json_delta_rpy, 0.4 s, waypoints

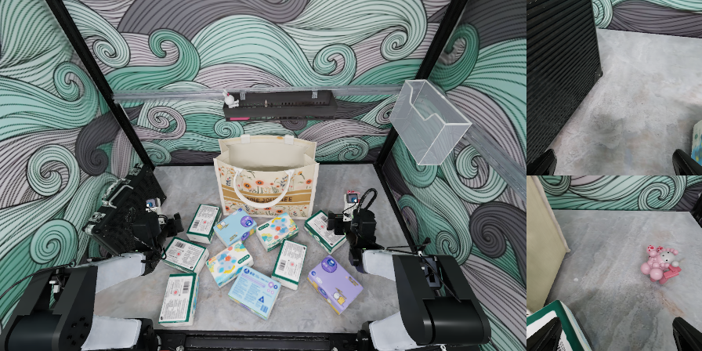R 399 -308 92, 89 -1 -45, 0 -100 2, 94. L 377 352 96, 85 24 -47, 26 -96 -2, 94. Camera -65 -48 802, 68 4 -73, 2 -100 -4

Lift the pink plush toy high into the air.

{"right": {"position": {"x": 40.8, "y": -31.3, "z": 22.2}, "rotation": {"roll": 2.3, "pitch": 16.9, "yaw": -8.9}}}
